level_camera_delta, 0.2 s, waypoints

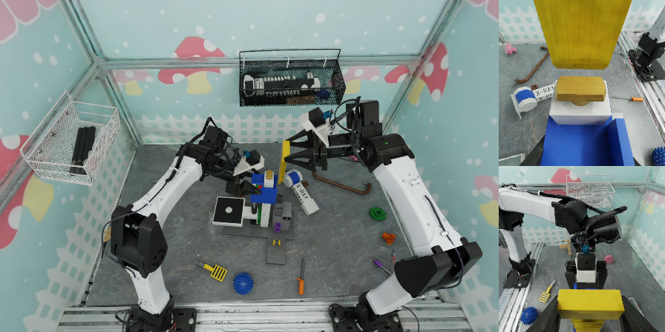R 104 473 441, -96 25 10, 10 -1 99, 55. L 28 632 449, 86 50 -7, -9 1 -100, 56. Camera 892, 0 77 63, 100 0 0

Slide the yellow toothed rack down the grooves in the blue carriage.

R500500500500500500458 L500500500500500500459
